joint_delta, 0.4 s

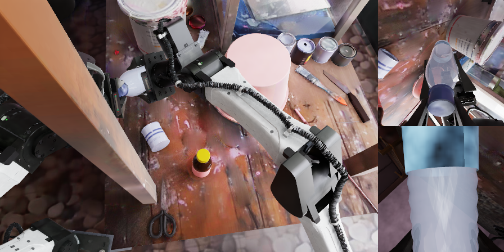R joints 45 139 129 -34 -28 106, 394 189 158, 13 78 -61, -71 -36 -61, 59. L joints -22 67 60 -37 -5 -114, 323 197 229, 71 -19 -68, 71 15 69, 31. Camera 51 18 718, 39 5 -92, 12 -99 0

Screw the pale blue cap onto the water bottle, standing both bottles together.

R511482498511479500460 L503516484515500505469
